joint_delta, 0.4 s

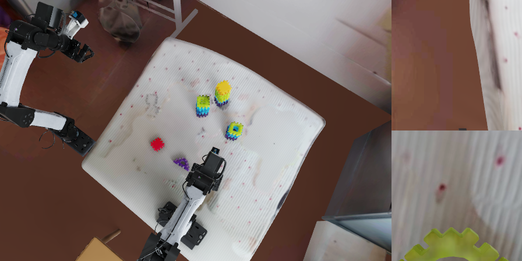R joints 7 60 39 -53 -2 -7, 202 -278 89, 27 8 -96, 24 -97 -1, 73. L joints 12 76 97 -83 6 11, 274 352 315, 48 0 -88, 0 -100 0, 94. Camera 30 -353 1234, 25 18 -95, 60 -80 0

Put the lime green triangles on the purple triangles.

R775479511447590833483 L500500500500500500501
